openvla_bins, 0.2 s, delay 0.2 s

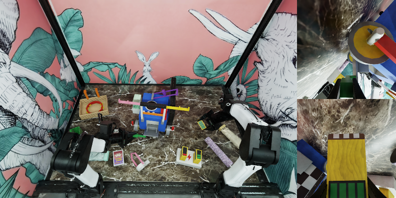R 314 148 892, -51 44 74, 51 85 -15, 51. L -86 215 901, 83 -1 56, 10 -98 -16, 18. Camera 888, 1 -63 -77

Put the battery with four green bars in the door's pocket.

126 128 127 107 126 150 109 128 128 128 128 128 128 13
